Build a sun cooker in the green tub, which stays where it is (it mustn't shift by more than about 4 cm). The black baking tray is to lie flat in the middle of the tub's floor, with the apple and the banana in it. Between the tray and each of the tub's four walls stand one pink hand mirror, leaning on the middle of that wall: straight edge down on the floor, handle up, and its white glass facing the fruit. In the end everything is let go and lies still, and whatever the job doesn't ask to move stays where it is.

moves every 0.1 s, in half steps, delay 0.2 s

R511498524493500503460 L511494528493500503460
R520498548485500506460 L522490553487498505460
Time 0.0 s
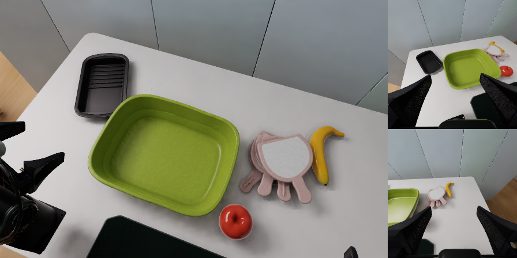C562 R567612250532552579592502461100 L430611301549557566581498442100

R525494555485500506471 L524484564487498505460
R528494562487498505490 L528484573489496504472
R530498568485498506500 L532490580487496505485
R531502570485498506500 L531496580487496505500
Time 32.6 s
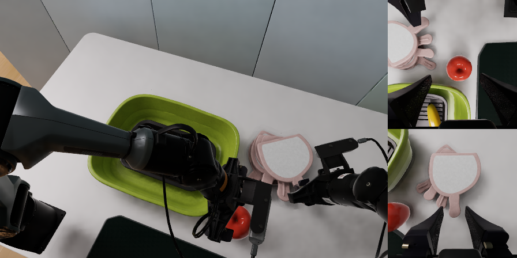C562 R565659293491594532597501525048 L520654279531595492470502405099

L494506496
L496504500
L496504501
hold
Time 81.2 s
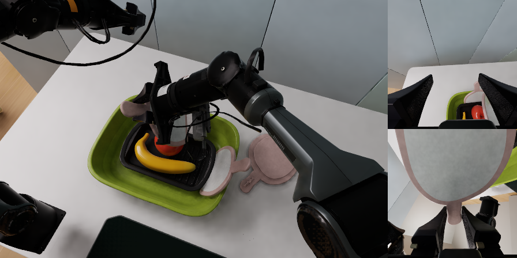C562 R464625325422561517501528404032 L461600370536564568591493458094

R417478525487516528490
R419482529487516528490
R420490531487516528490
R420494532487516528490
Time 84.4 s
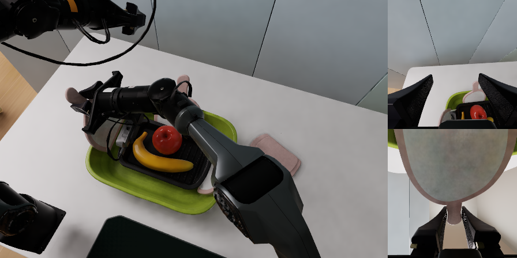C562 R430635338410536524474500403032 L461600370536564568591493458094

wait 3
R503506501
R504512499503502501490
R503518497
R503524497
R504524500504502499490
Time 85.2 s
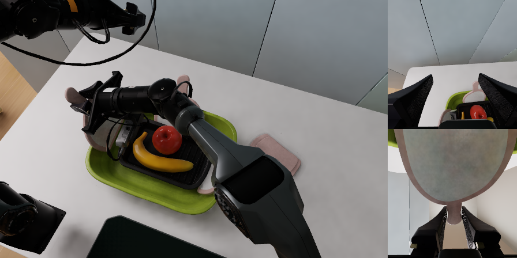C562 R430635337409535524474500403032 L461600370536564568591493458094

R506524500
R507528502
R509532501
R509532501
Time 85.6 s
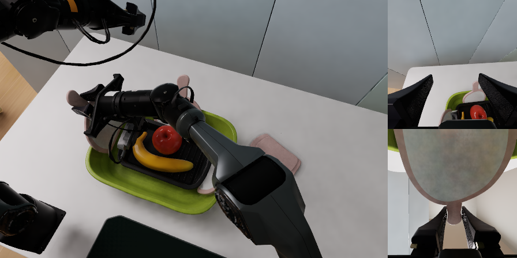C562 R430637336409533524475501403032 L461600370536564568591493458094

R509532501
R509530501
R509532501
R511534500
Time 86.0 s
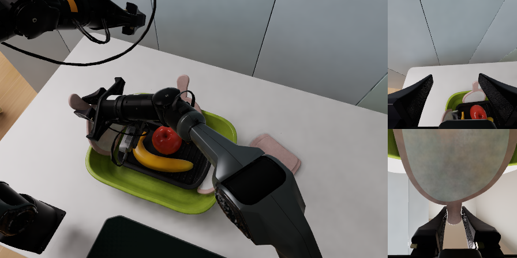C562 R430639336409533524475502403032 L461600370536564568591493458094

R511534502
R511534502
R511534502
R511534500
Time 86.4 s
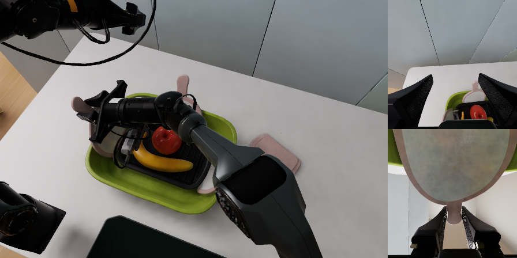C562 R431641335409533525475502403032 L461600370536564568591493458094

R508532499
R508528499
R506524500
R506524500
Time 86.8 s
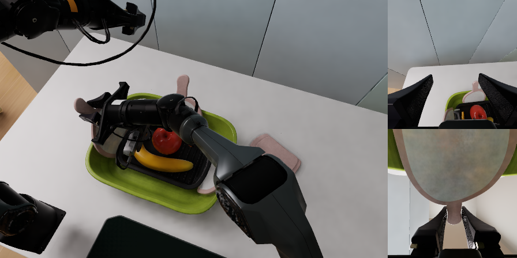C562 R432643335409533525474503403032 L461600370536564568591493458094

R504522500
R504522500
R504520500
R504516499
R502508499
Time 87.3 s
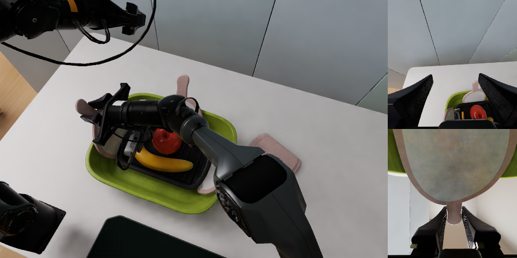C562 R433644335409534525474502403032 L461600370536564568591493458094

hold
hold
hold
R498498501500500500526
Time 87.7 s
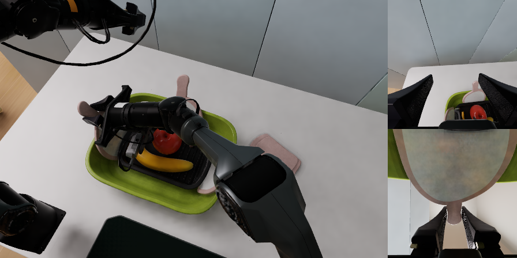C562 R433646335410535525474502403032 L461600370536564568591493458094

R500498500498500501526
R500498500500500500521
hold
hold
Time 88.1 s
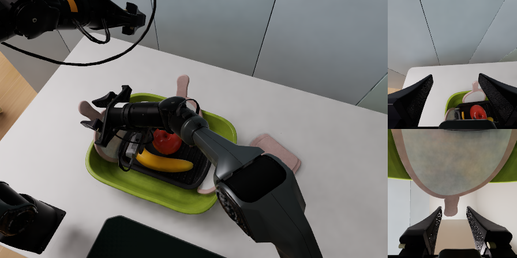C562 R433646335410535525474502403055 L461600370536564568591493458094

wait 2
R511486496
R525476493
R543460488
R552448485
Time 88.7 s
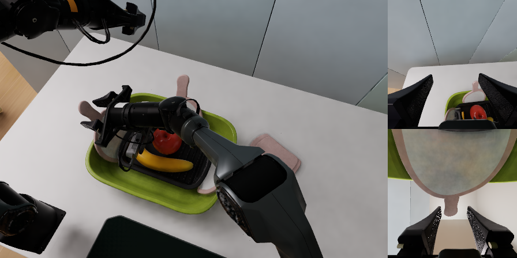C562 R434645335410535525474501404057 L461600370536564568591493458094

R566462494505496496489
R576484503509490490489
R583502509511488485494
R586512508513486482500
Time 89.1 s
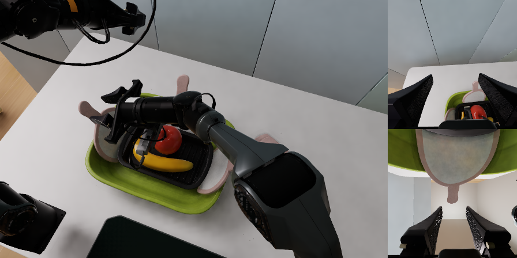C562 R443638335410535525474502404049 L461600370536564568591493458094

R588512505512486481500
R584510502512484481500
R585508500512484481500
R587508499512486481500
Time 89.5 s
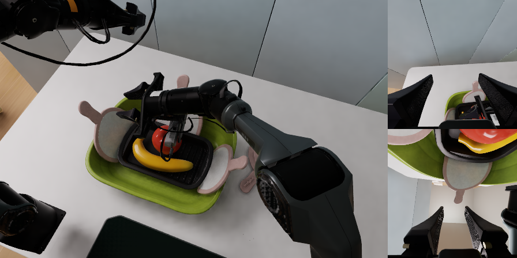C562 R457640338412541522480510403046 L461600370536564568591493458094

R585506498512486481500
R585506498511486479500
R586508495509486477500
R586506495509488479500
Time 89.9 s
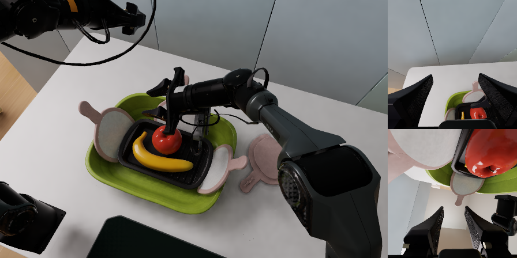C562 R471640339415549519488517402046 L461600370536564568591493458094

R587504493509488479500
R589506492509488477500
R587510488509488477500
R587514482506488476500
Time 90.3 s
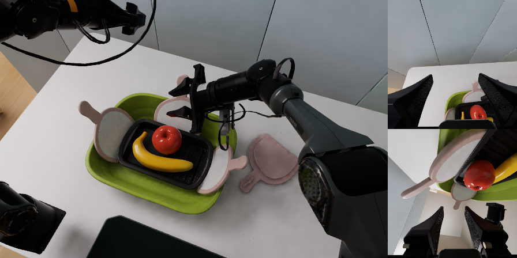C562 R486641339420557517496523403046 L461600370536564568591493458094

R587514480506488476500
R585514476504488477500
R586518472502488476500
R586520467502488476500
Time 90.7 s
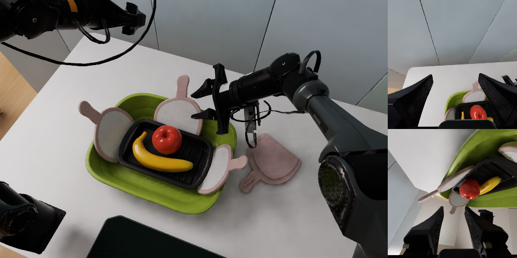C562 R500642338426566515504526404046 L461600370536564568591493458094

R583520466502488476500
R581524461499488475500
R580528457498486473500
R577530454496486474500
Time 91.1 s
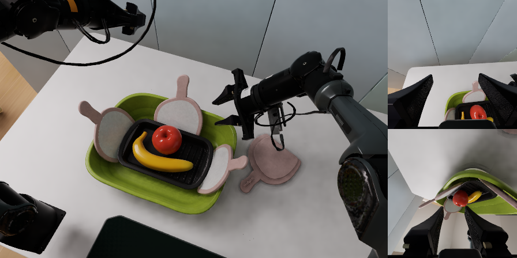C562 R514645334434574512512526404046 L461600370536564568591493458094

R570536448494486474500
R566540443493484475500
R561542440493484475500
R551550438491482476500
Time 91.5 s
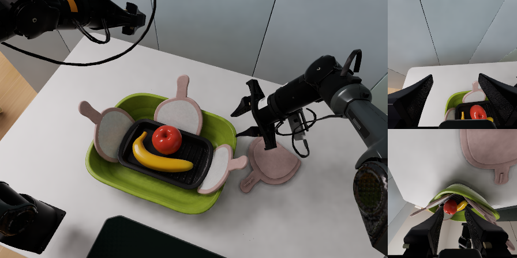C562 R526649327444583506521522405046 L461600370536564568591493458094

R544554436488480475500
R538556443489482476500
R527540460494486483500
R521536466497488486500
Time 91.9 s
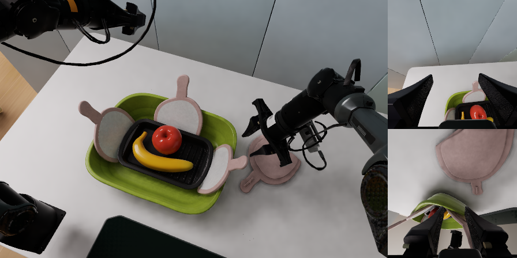C562 R534657317455589496532512406046 L461600370536564568591493458094

R515534471498488488500
R513534472496488489500
R510528475496488489500
R507526478496490491500
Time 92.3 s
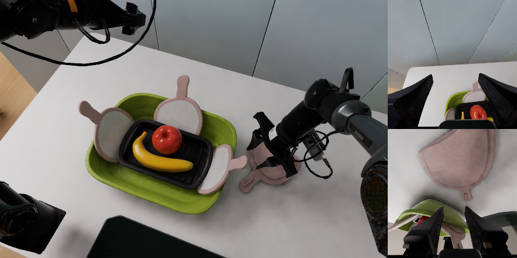C562 R537663311461592490538506408046 L461600370536564568591493458094

R505526479496490491500
R506526481497492493500
R504526481495492493500
R503526480495492493500
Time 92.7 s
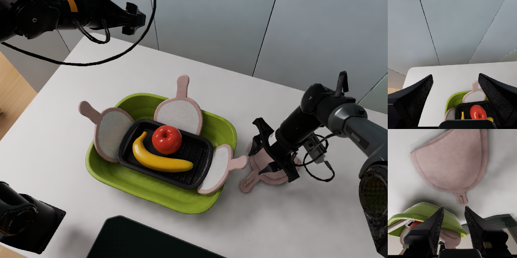C562 R538665309465593488541504409046 L461600370536564568591493458094

R503524480495492493500
R502520484496494495500
R500516489499496496500
R499514492
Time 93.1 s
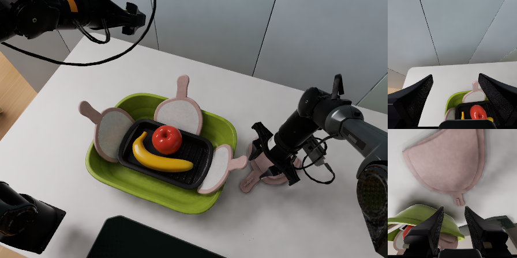C562 R539667307467593485543501410046 L461600370536564568591493458094

R499512492
R499510492
R499510492
R500508494
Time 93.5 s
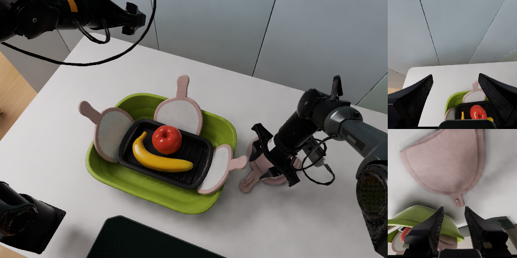C562 R539667307468594486543501410046 L461600370536564568591493458094

R501506497
R501504497
hold
hold
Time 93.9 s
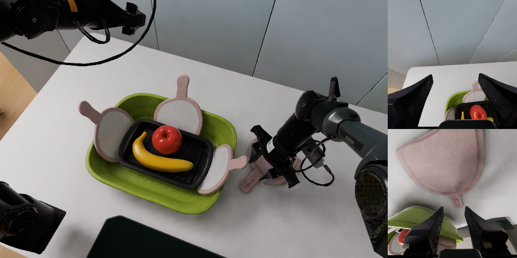C562 R539668306469594485544500410046 L461600370536564568591493458094

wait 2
R497518493498496501500
R495530487
R495534487500494500500
R495530491
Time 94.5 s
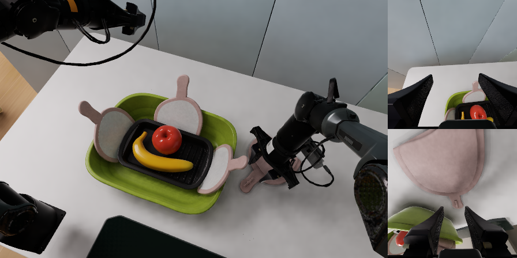C562 R539670305469594484545500411046 L461599370536564568591493458094

R495526498
R494522500
R494520500
R493516498
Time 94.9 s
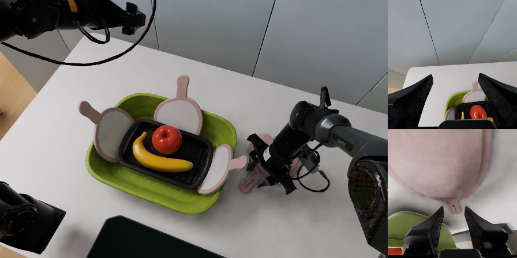C562 R538675303470594483548499412046 L461599370536564568591493458094

R491516499
R492514501
R492510501
R494508500
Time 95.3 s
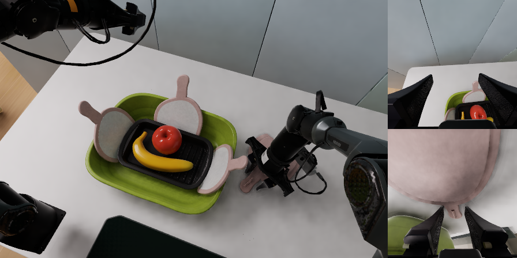C562 R538678303471594483548499413046 L461599370536564568591493458094

R494508500
R494508500
R495508498
R495508498
R495508498498502501460
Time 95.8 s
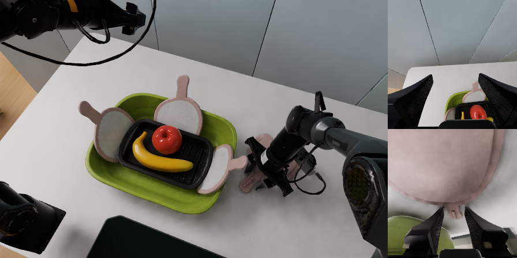C562 R538678303470594483548500412046 L461599370536564568591493458094

R497508497498502501460
R499506498498502501465
R499506498498502501466
R499506498498502501466
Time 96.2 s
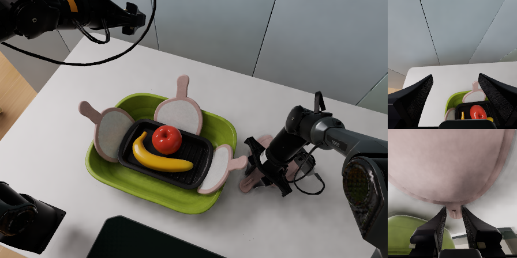C562 R537678303470594483548500412035 L461599370536564568591493458094

R499506498
R499506498
R499506498
R499506498
R499506498
R499506498
R499506498
R499506498
R499506498
R499496498 L525512488498502494460
R499486498 L551524476497506486460
R499478498 L567534468495508481460
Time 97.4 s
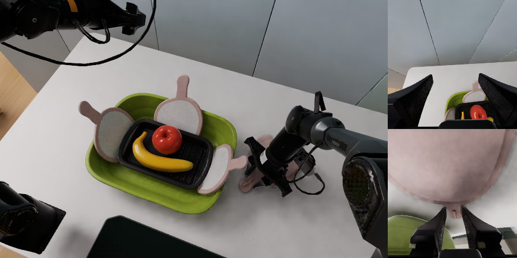C562 R537678303470594483548500412034 L461599370536564568591493458087

R500460500 L572540464495510481476
R499440498 L573542461492510479489
R500424500 L575544461492512479500
R508426514507508506490 L574544457490512480500
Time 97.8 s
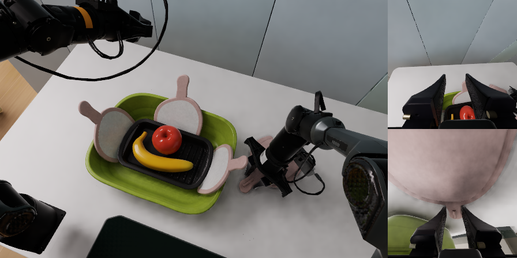C562 R537677303469594483548499412034 L471603365546560565587483454038

R513432529511514511490 L573544455490512480500
R519438538515520516490 L570542454490512480500
R522432547517526521490 L571540451490514478500
R522424552521528526490 L573540449489516476500
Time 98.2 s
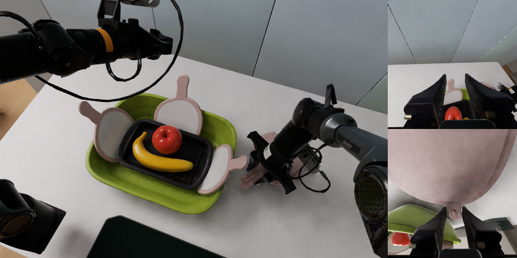C562 R537669304464592486542503409034 L484609357559556558580469449037

R516436541516520520490 L550532464490512485500
R511434541517520521490 L546528463490512485500
R508430544520524524490 L546530459488512485500
R496422551522526530490 L551532453487514483500
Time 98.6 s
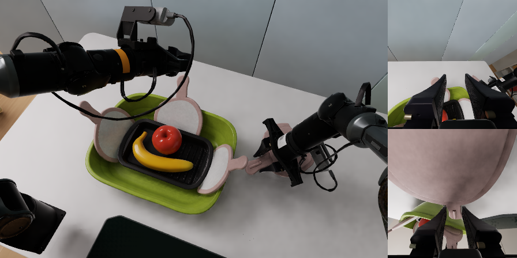C562 R540663310454589498529513405034 L493612351568552552573460445037

R487420556523528532490 L550532451487516483500
R476422554522528535490 L544528453488514485500
R467422553522528536490 L539526457488514485500
R467420553522528536490 L534524461489512489500
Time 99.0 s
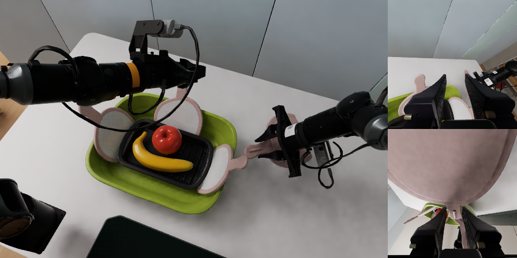C562 R538655317442580513512524404034 L501615344576547545565449443037

R467420555522528536490 L530522465489512489500
R470416556522528536490 L525522469491510493500
R471416558522528536490 L521522471491510493500
R484432542517520523490 L513520478492506497500
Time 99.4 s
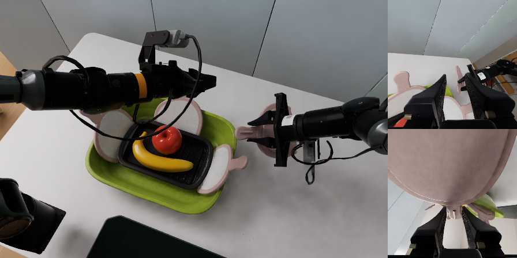C562 R532647324431566529491532406034 L506616339582543538557442442037

R486434537517518521490 L510518481495506498500
R483436534517516521490 L507518485496504500500
R480434533517514521490 L508518486496504500500
R486444525515510516490 L507518489496504501500
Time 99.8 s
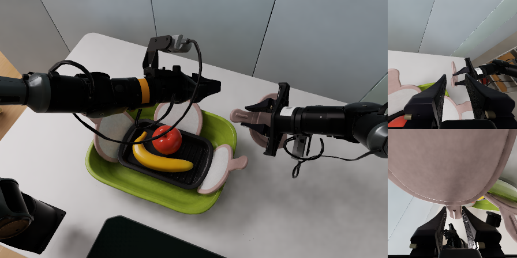C562 R529641331427554542474535410034 L508617336585541534553439442037

R489446521514508514490 L503516490
R490448519513506512490 L503516490
R488448519513506512490 L503516490
R489450517513506512490 L503516492
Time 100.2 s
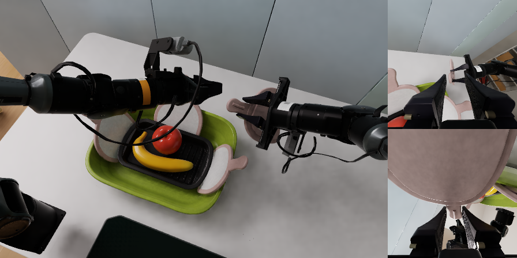C562 R526637335426546550464535414034 L509617335585540533552438442037

R489452517511506513490 L502516493
R490452514511504511490 L500514494
R490452514511504511490 L500512494496502501500
R492458512512504508490 L502510495
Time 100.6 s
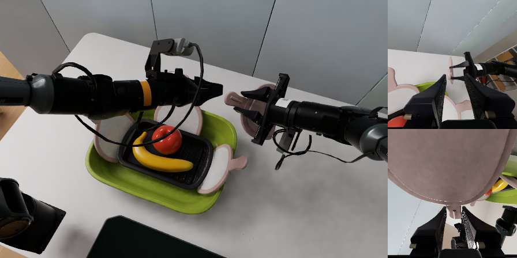C562 R525635337426541553459535416034 L509618335585541533552438441037

R495462508511502507490 L501508497
R498464505510500505490 L499506498
R500466504510498503490
R499466503508498503490
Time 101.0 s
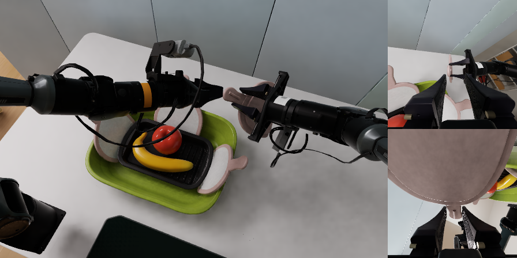C562 R524633338426538556455535418034 L510619334585542532552437442037

R499466503508498503490
R499468503507498502490
R499472503507498502490
R501482502
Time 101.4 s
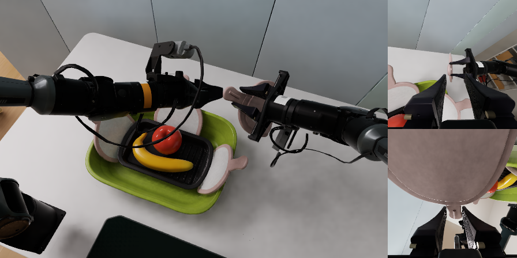C562 R524632339426537556455536418034 L510619334585542531552437442037

R501492502
hold
hold
hold
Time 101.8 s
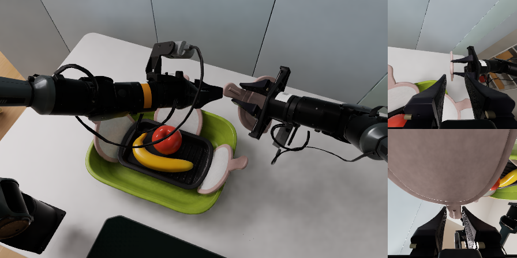C562 R523629339425535556456538418034 L510619334585542531552437442037

hold
L499498503498502501500
L497496503495506504500
L493496509494506507500
L490494514495504510500
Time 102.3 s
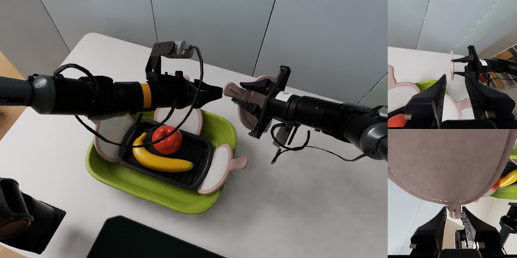C562 R523629339425535556456538418034 L509620334585542530552437442037

L509502522499500509500
L526508524
L530508523
L530510516
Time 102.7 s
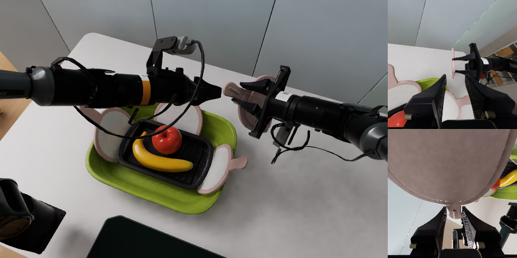C562 R523629339425535556456538418034 L510621335585547526552437442037

L529508515
L527506513
L524504512
L521504511
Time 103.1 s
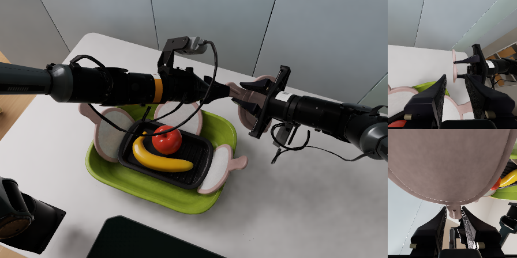C562 R523629339425535556456538418034 L514623337584547526553438442037

L519502510
L519502510
L514500508
L513498506
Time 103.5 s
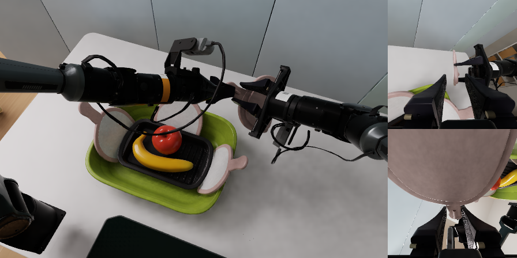C562 R523629339425535556456538418033 L517625339584547526553438442037

L513496506
L510496505
L506494504
L503494503
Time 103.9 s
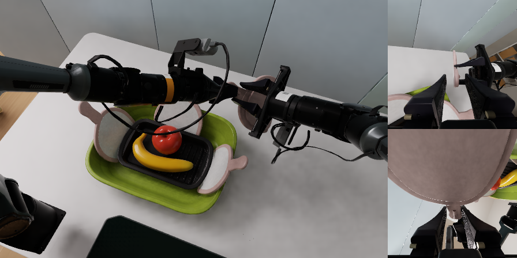C562 R523629339425535556456538418033 L519626339584547526553438442037

L503494503
L503494503502498499464
L503494503502500499464
L503496501502500499479
